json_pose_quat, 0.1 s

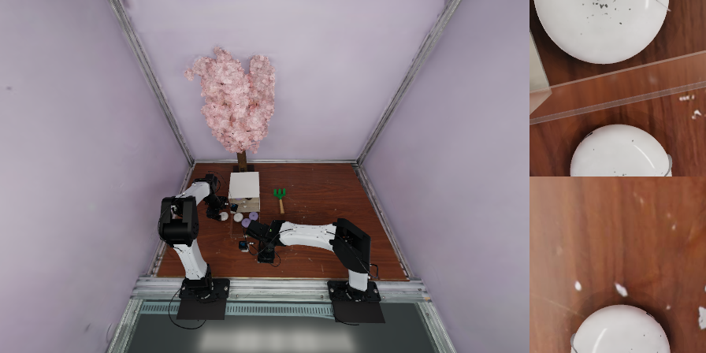R 138 68 43, 1 20 -98, 100 1 1, 70. L 331 289 41, 0 -17 -99, -98 18 -3, 68. Camera -116 50 876, 64 2 -77, 1 -100 -1
{"right": {"position": [0.138, 0.068, 0.043], "rotation": [0.066, -0.699, -0.708, -0.075], "gripper": 0.070}, "left": {"position": [0.331, 0.289, 0.041], "rotation": [0.053, 0.636, -0.767, 0.065], "gripper": 0.068}}

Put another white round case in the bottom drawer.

{"right": {"position": [0.138, 0.068, 0.021], "rotation": [0.059, -0.702, -0.707, -0.063], "gripper": 0.071}, "left": {"position": [0.328, 0.288, 0.022], "rotation": [0.063, 0.644, -0.761, 0.056]}}
